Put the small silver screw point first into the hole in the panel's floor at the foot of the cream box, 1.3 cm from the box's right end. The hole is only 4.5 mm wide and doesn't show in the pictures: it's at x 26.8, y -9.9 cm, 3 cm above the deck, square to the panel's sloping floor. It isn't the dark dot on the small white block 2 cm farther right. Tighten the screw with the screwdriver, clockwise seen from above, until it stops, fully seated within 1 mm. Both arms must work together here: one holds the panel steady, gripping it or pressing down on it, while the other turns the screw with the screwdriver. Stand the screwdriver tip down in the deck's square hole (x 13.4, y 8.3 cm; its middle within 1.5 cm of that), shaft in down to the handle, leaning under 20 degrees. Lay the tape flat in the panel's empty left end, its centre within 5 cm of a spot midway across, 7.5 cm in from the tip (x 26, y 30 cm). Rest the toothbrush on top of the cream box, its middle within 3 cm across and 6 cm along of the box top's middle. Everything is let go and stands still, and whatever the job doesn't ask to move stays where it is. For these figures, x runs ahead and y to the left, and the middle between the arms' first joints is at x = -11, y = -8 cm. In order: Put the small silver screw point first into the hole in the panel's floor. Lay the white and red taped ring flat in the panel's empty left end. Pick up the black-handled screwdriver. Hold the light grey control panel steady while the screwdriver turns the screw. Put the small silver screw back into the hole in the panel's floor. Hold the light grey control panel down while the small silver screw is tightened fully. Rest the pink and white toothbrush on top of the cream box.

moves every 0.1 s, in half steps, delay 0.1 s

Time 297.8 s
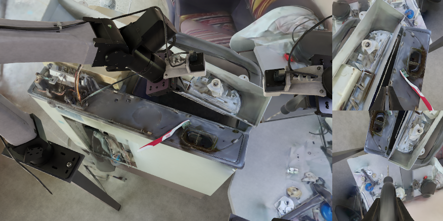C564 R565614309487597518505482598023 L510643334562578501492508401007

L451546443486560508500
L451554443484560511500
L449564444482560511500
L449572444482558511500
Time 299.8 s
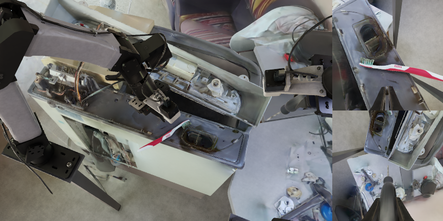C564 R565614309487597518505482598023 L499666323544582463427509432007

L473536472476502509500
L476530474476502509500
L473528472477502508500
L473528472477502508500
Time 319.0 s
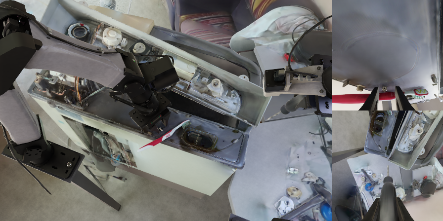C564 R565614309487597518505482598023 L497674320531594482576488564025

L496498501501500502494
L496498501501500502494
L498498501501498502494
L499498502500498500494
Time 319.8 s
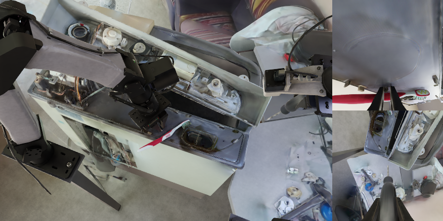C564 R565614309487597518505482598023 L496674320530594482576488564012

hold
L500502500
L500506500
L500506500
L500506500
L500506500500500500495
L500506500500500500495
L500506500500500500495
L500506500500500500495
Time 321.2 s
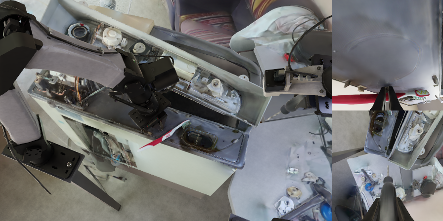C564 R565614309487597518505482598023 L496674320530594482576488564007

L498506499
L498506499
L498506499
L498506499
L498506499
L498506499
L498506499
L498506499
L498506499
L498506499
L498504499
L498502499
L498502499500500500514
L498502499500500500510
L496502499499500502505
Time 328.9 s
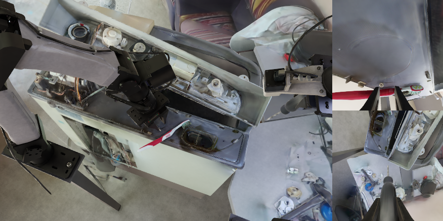C564 R565614309487597518505482598023 L496672321533593484574485565025

L488522495496500509500
L490518494498500507500
L493512496
L495506497
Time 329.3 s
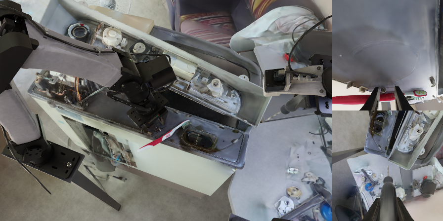C564 R565614309487597518505482598023 L495674321531594483574487566025

L495506495
L495506495
L495506495
L495506495
L495506495
L495506497
L495506497
L495506497
L495506497
L495506497499500502495
L495504497499500502495
L495504497499500502494
L496504499499500502494
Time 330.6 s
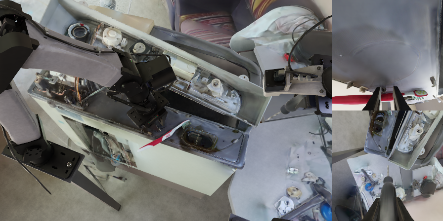C564 R565614309487597518505482598023 L495674321531594483574487566020

L496504499499500502494
L496504499501500502495
L496504499
L496504501
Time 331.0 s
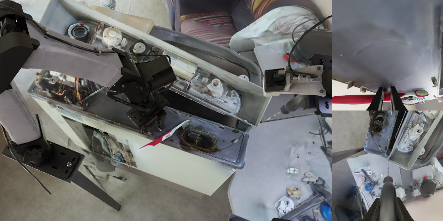C564 R565614309487597518505482598023 L495674320531593482575488566013

L497502503
L496504501
L496502501
L496504501
L496504501
L496504501501500502495
L496504501501500502495
L497504503501500502495
L497504503502500501495
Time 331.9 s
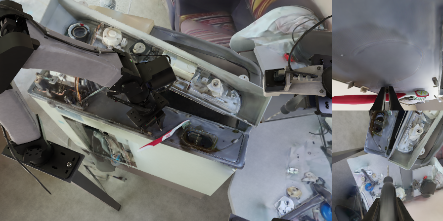C564 R565614309487597518505482598023 L495674320531593482575488566007

L496504501502500501495
L498504501501500502495
L497504503501500502507
L497504503
L499504502
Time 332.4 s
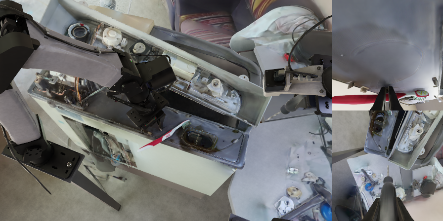C564 R565614309487597518505482598023 L495674320531593482575488566007

L498504501
L498504501
L498504501
L497504503
L497504503
L497504503
L498504501
L498504501
L498504501
L499504502
L499494498503502497500
L502482491505504495500
L504472486511508501500
L507462481517512508500
L509456479521518517500
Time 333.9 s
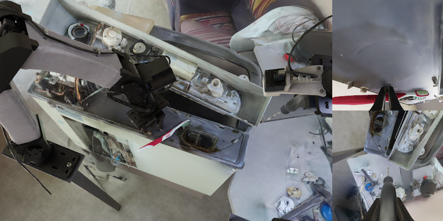C564 R565614309487597518505482598023 L495674320530594484575487564007

L509452479521518523500
L514448490524516525500
L509454493524516526500
L500452494520522528500
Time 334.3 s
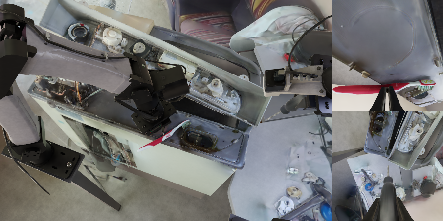C564 R565614309487597518505482598023 L497671316519598491583489555007

L498448494518526526500
L500438500514536521500
L501432502509544516500
L499428504501552512500
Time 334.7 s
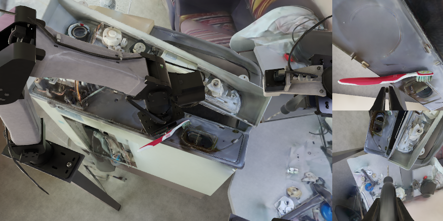C564 R565614309487597518505482598023 L499667315508600497588494546007

L500426506498558509500
L499430513494560508500
L500432516490562507500
L501440525483560507500
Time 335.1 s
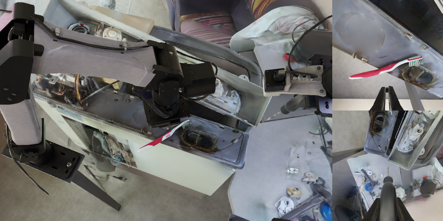C564 R565614309487597518505482598023 L501659316502600497598498520007

L501444527478560504500
L499450517478552502500
L496454509480544502500
L496458501483536499500
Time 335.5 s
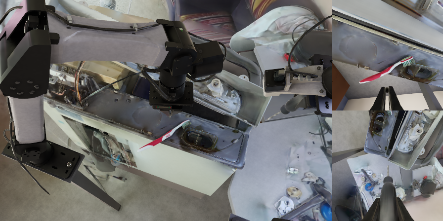C564 R565614309487597518505482598023 L502655323498600492600502496007

L500458500483530499500
L501458502485528498500
L502460501487520497500
L499464496489514497500
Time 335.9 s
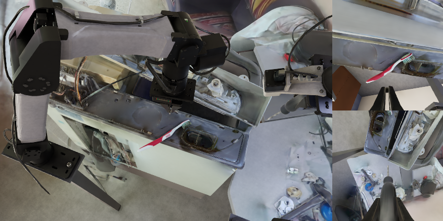C564 R565614309487597518505482598023 L503654324495599488598503483007

L498466492491508496500
L500468492493506496500
L503468495493504496500
L503468495493502496500
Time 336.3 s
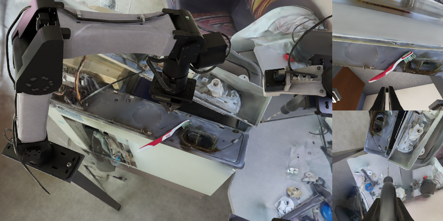C564 R565614309487597518505482598023 L502653324493599486597503478007

L501472496495500495500
L496484495
L497490497
L499490498
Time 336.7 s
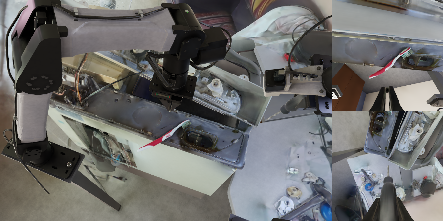C564 R565614309487597518505482598023 L503651324494598483597502477007

L502490501
L502492501
L503492503
L503492503
L502492501
L502492501
L502492501
L502494501
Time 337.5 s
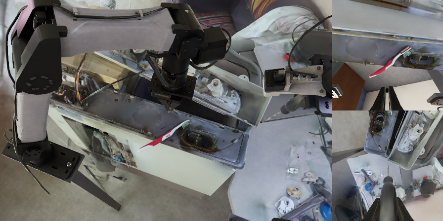C564 R565614309487597518505482598023 L502650324494598482597502477007

L502496501
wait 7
L510494507515504496500
L516488514531506493500
L524480518543510490500
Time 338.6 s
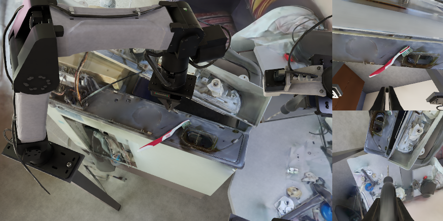C564 R565614309487597519505482598023 L502649324496599485597501477007

L526478520551512490500
L525482524556510491500
L523488531557508490500
L522492535558506492500
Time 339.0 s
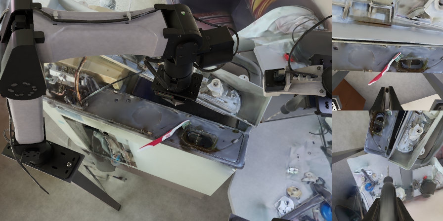C564 R565614309487597519505482598023 L507644326502600506595500470007

L525492539560506491500
L531492545561506489500
L534492548561508489500
L542494561561508487500
